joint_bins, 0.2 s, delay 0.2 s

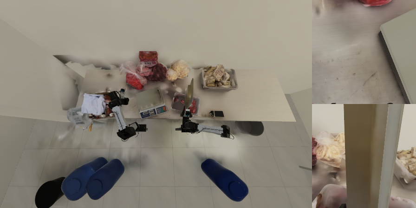R joints 81 36 13 30 88 -17, 188 -206 260, 99 -13 0, -13 -98 15, 33. L joints 27 72 73 -65 16 30, 275 399 230, 48 -6 -87, -11 -99 1, 50. Camera -30 58 1085, 29 3 -96, 1 -100 -3

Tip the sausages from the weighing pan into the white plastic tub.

128 128 128 127 128 129 0 128 128 128 128 128 128 136
